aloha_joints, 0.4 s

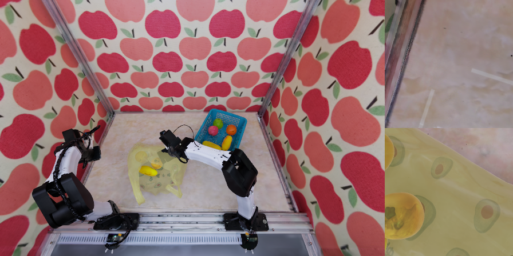R joints 52 109 85 -32 5 15, 311 75 134, 41 38 -83, 60 -80 -7, 93. L joints 32 79 59 -44 5 12, 285 461 143, 40 16 -90, 31 -95 -3, 28. Camera -129 -59 879, 64 1 -77, 0 -100 -1
[0.553, 1.377, 1.021, -0.770, 0.084, 0.214, 0.30, 0.912, 1.902, 1.478, -0.552, 0.091, 0.261, 0.99]

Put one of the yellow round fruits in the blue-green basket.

[0.555, 1.382, 1.041, -0.732, 0.123, 0.219, 0.30, 0.997, 2.053, 1.637, -0.428, -0.007, 0.234, 1.00]
